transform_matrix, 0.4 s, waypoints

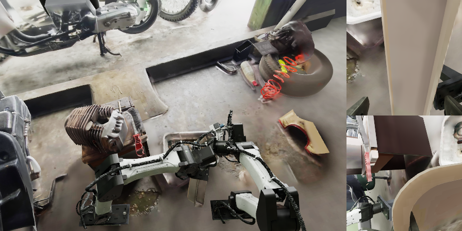R 245 -148 28, 29 79 -54, 3 -58 -82, 6. L 134 -112 7, 12 -23 -97, -25 -95 20, 86. Camera -143 -3 865, 56 -3 -83, -4 -100 0
right matrix: 0.956 0.032 0.292 0.245 -0.221 -0.576 0.787 -0.148 0.194 -0.817 -0.543 0.028; gripper: 0.006
left matrix: 0.961 -0.251 0.120 0.134 -0.219 -0.948 -0.232 -0.112 0.172 0.196 -0.965 0.007; gripper: 0.086

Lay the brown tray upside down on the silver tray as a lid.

right gripper: 0.000
left matrix: 0.956 -0.267 0.121 0.136 -0.233 -0.943 -0.240 -0.113 0.178 0.201 -0.963 -0.007; gripper: 0.087
